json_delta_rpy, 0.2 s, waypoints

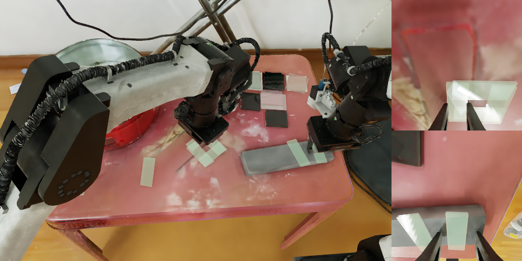R 254 -312 36, -1 -1 -100, 6 -100 0, 42. L 303 -43 17, -1 1 -100, -78 -63 0, 22. Camera 10 3 582, 48 -6 -87, -7 -100 3

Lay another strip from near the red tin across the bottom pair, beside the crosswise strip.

{"right": {"position": {"x": 0.0, "y": 0.0, "z": 0.1}, "grip": 0.18}, "left": {"position": {"x": -4.4, "y": 0.5, "z": 0.6}, "rotation": {"roll": 0.5, "pitch": 0.1, "yaw": -0.5}, "grip": 0.35}}
